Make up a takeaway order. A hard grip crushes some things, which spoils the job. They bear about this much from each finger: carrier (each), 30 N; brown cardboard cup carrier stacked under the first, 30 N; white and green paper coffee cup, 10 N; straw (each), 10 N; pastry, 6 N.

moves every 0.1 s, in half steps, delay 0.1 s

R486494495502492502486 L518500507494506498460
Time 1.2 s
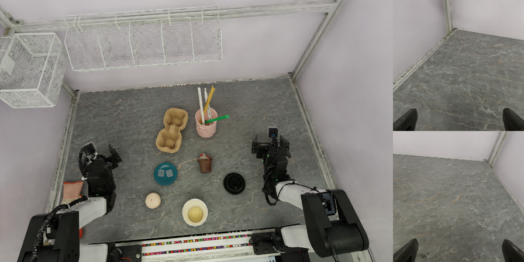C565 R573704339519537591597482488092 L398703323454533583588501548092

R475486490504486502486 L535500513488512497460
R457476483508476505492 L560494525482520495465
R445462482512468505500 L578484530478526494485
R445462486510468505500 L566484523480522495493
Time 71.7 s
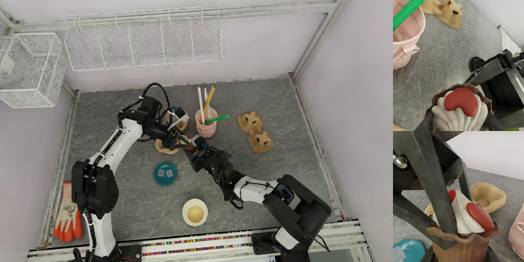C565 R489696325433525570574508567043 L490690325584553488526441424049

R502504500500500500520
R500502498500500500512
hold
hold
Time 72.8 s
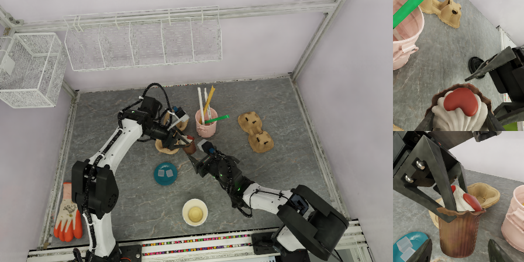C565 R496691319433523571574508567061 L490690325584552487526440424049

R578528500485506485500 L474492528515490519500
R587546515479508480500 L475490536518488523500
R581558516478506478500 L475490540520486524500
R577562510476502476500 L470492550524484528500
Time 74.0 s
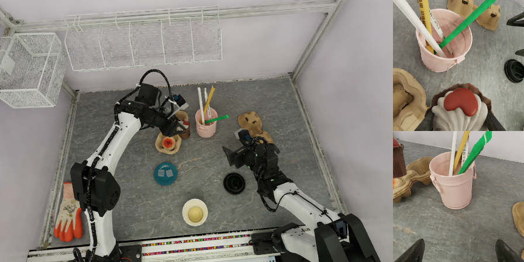C565 R534697329452545576586505551078 L485689341569571511546467418049

R550524502483496487500 L459526565518482529500
R568524509481498487500 L458522577522482530500
R550520506485498489500 L463518561516484525500
R546524503483496489500 L464516555516486523500
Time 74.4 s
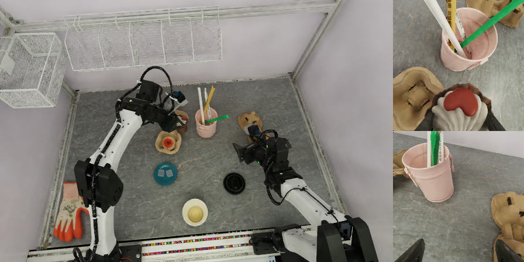C565 R545697333458551575588502547078 L482691348561577518553477419049

R550536504479496488500 L464514553514486521500
R567538511477500488500 L464514555516484521500
R550536506481498491500 L469514546513486519500
R538536499478496494500 L469514540511488517500
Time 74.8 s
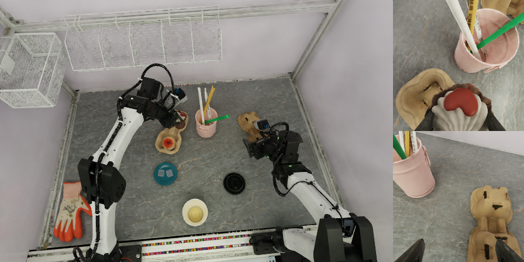C565 R555698337465557575590499543078 L480693353556579524557484419049

R534534499478494496500 L471510540511488515500
R538532501480496499500 L473508536511490513500
R540530501482498499500 L473508534511490513500
R524532496482494499500 L476508532511490513500
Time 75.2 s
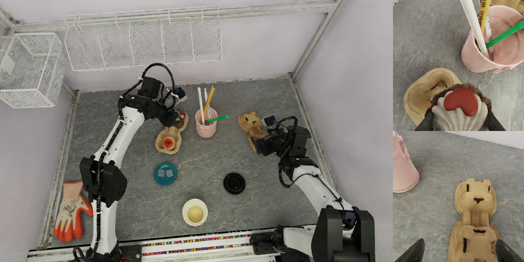C565 R563700339469561573591497541078 L479694355553581526559487420049

R513528493484492501500 L476506532511490511500
R503526490486492503500 L475506538511490513500
R495522486488494503500 L475508542513490513500
R491522485488494505500 L475510544513490513500
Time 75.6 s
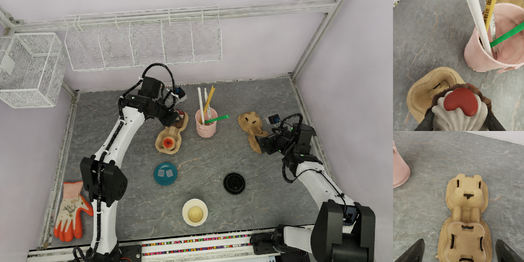C565 R567701340470564571591497541078 L478694357551581528560489421049

R489520487488494505500 L473516538511490513500
R491520487490494505500 L473516538513490513500
R491520489490494505500 L473514540513490513500
R491518489492494503500 L475510536513490511500
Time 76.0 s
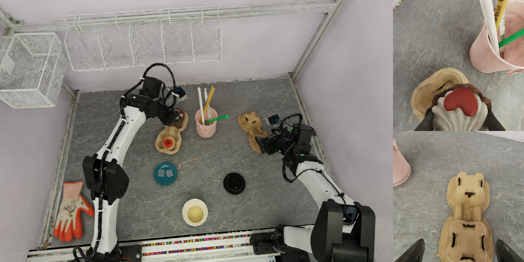C565 R567702340469565569591499542078 L478696359549582529561492421049

R495512492494496504500 L478510532511490511500
R498504496 L478508530511492509500
L478508528509492509500
L478508526509492509500
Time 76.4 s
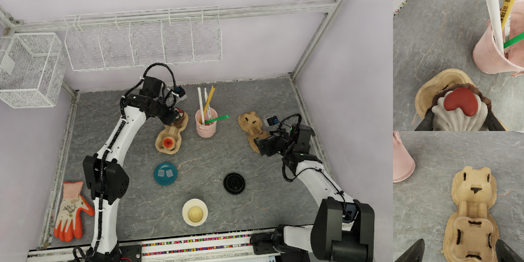C565 R566704339467566567590501544078 L477696360548582530562493422049

L478508526509492509500
L480508523507494509500
L487508515506494506500
L493508508
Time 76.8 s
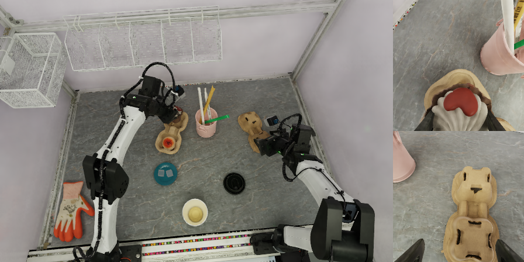C565 R566704339466566567590501544078 L475697362545582535564497423049

hold
hold
L504498496
L504498494
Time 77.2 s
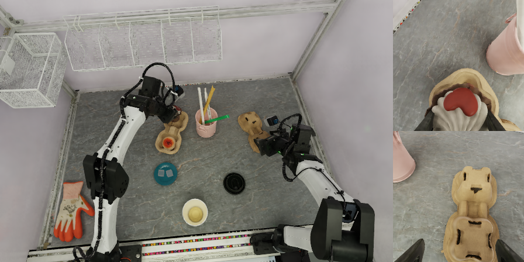C565 R566704339466566567590501544078 L474698364543583536565500424049

L504496494
L504494496
L504492498
L502492498
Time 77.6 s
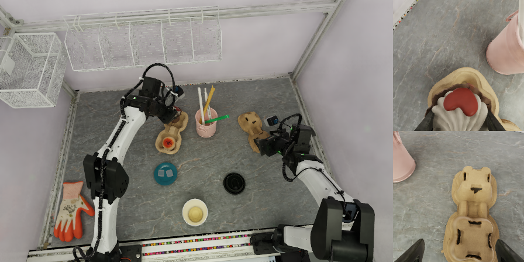C565 R566704339466566567590501544078 L474699363543583536565499424049

L502492498
L502492498
L502492498
L502492498
L500492498
L500492498
L500492498
L502492498
L502494498498500494500
L504496496499500490500
L506496494499498488500
L506496494499498486500
L504486500503498486500
L503474508507498488500
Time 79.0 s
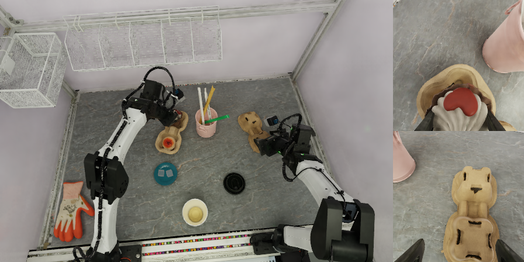C565 R566704339466566567590501544078 L475703361545583532566493425049

L501482512509498491500
L499496512509498493500
L497500510506500494500
L495502510506500496500
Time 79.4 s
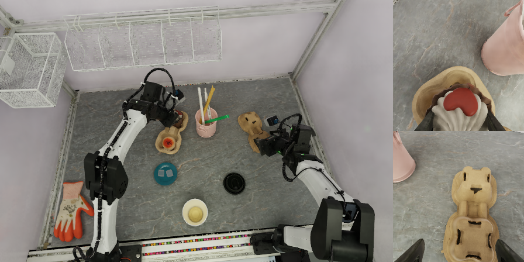C565 R566704339466566567590501544078 L476705361547582532566492425049

L497498512508500495500
L495506510506500496500
L495506508506500496500
L497496512506500496500
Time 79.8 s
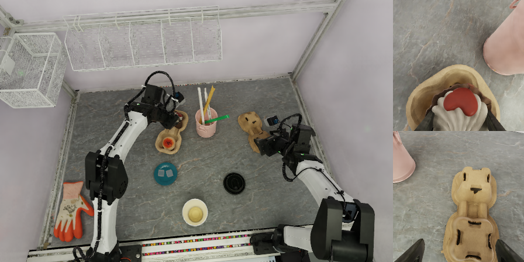C565 R566704339466566567590501544078 L476708361547582533566492425049

L495498510506500496500
L495500510506500496500
L495506508504500496500
L495500508
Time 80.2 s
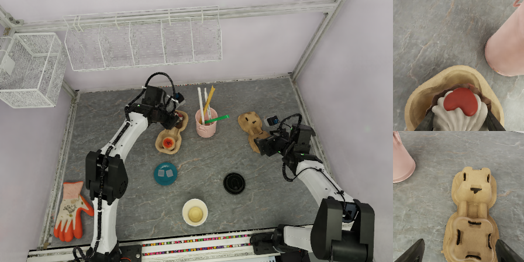C565 R566704339466566567590501544078 L476709362547581534566493425049

L495494508
L495494508
L496494506
L496494506
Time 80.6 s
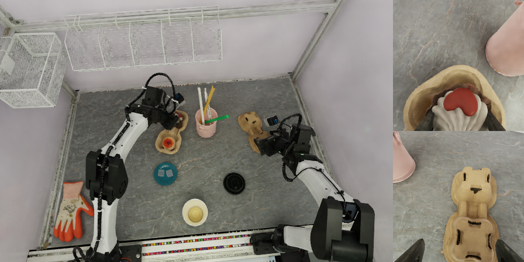C565 R566704339466566567590501544078 L476710362547581534566493425049

L496496506
L498496504
L500496502
hold
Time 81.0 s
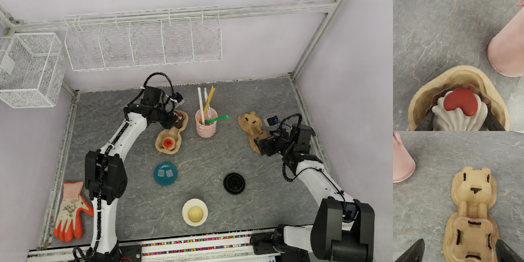C565 R566704339466566567590501544078 L475709363548580535566493425049

hold
hold
R493500512496506500500 L500498498502500500525
R488502521490512501500 L500498498502500500525
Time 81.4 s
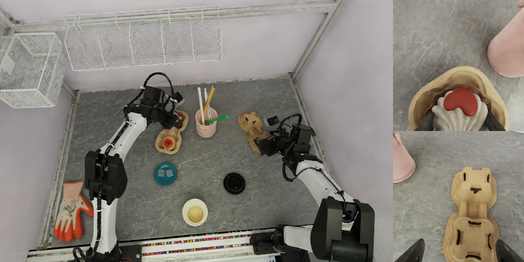C565 R566704339467566567590501544078 L475709363549580535566493425054

R485498535488526503500 L500496498500500500514
R483496539486536503500 L502490502
R485498535484546505500 L496470498
R496502532484552505500 L490452493
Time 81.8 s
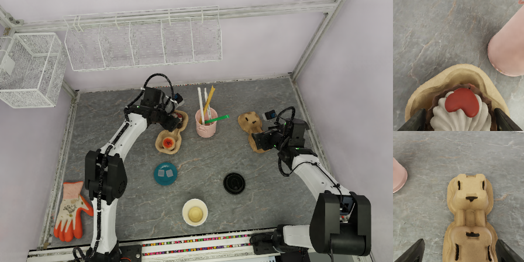C565 R564703345473569568594503534078 L475710362548580534566492425073

R502504528484556505500 L487434489
R504506526484558505500 L483422489
R504506526482560505500 L479426482500500502500
R506506525482560505500 L478436474498502504500
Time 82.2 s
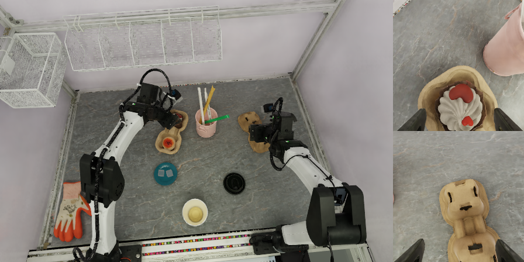C565 R563703350488573568599506511078 L474701362549579537566493426073

R506508521484558503500 L480468444495506510500
R507512515484558503500 L484494423493510516500
R508512505486546501500 L487512427493510516500
R508512503486542501500 L491526427495512518500
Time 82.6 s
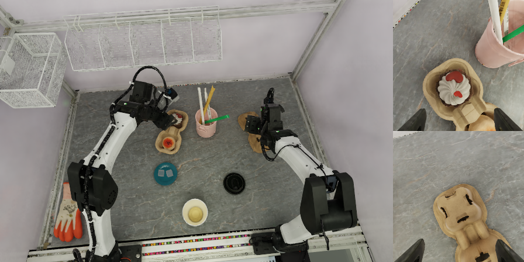C565 R562703355503577564598509485078 L471693354548580536565495424073

R508510503486540501500 L488538425497512520500
R504508504488538501500 L490544421497512520500
R500508506486542499500 L490534423501512520500
R498510504484548499500 L489524429505512518500
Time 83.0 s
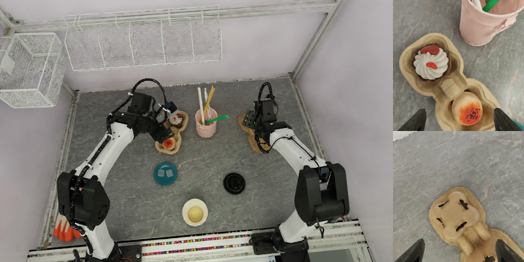C565 R563704358513580559594510467078 L469696341545584530561495421073

R498510500486538499500 L490520451505510516500
R500512494486540499500 L488522449503510518500
R503514490482544499500 L488526443503510520500
R503510492484536497500 L486532447499508518500
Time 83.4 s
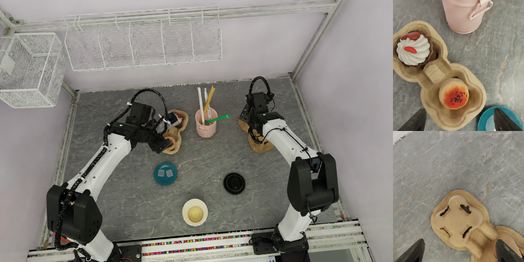C565 R561704362521583552586510450078 L469697331543585529557500418073

R497508492484538497500 L487530439499510520500
R499510484480544497500 L485528437499510520500
R499508486482536495500 L484532445497508518500
R499512482482536495500 L485532439497508520500
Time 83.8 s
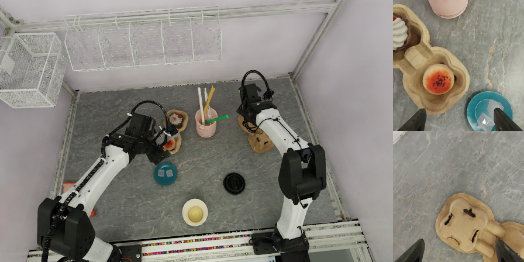C565 R560704366527585545575510435078 L467698320540588527553503415073

R502516472478538494500 L483536433496510522500
R502512478480536495500 L481542432494508522500
R500514476482534493500 L481542428496510522500
R502516468481534491500 L479544426496510522500
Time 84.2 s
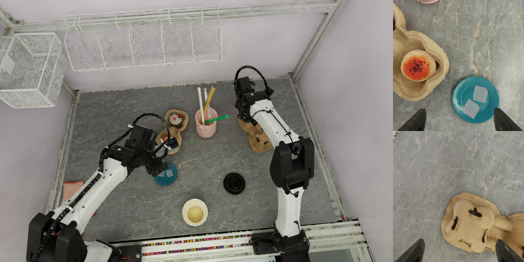C565 R559705368532588536563509423078 L466700310536590525549505413073

R502514470483534489500 L478550420494510524500
R504512470483528489500 L483542439497510520500
R507514466485524487500 L484538449497508520500
R511514465487520485500 L483536455497508518500
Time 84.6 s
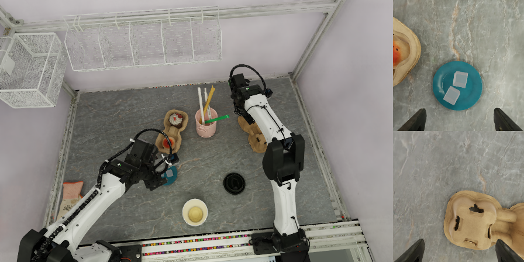C565 R557706369536589528551507414078 L465704298532592523543507410073

R510512469489518483500 L483534457497508518500
R508510473489514483500 L483532461497508516500
R508508475491512485500 L482530469497506516500
R508506475491510485500 L484530471495506514500
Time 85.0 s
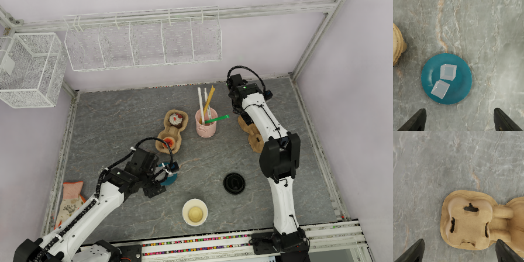C565 R558708368539589524544505410078 L464706292530593522540509409073

R508506475491508485500 L486528475495504514500
R506506476491506485500 L486528475495504514500
R506508476491506485500 L486528475495504514500
R506506476491506485500 L484528475495504514500
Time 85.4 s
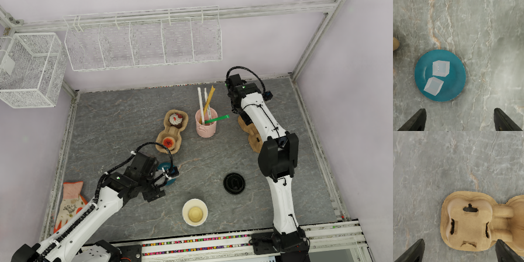C565 R558708368541588523540505409078 L464707289530593522538510408073

R506506478491504487500 L485526481495504514500
R506504478491502487500 L485524487495502514500
R506504476489500487500 L487524489495502514500
R506502476489500487500 L487524491495502514500
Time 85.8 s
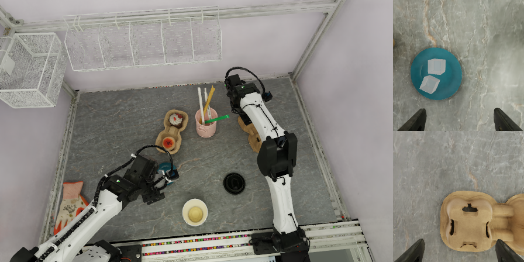C565 R558709368542588522538505408078 L463707287529593522537510407073

R506502478489500487500 L487524491495502512500
R505504480491500489500 L487524491495502512500
R505502484493500491500 L487522491493500512500
R505500490496500496500 L490518493493500508500
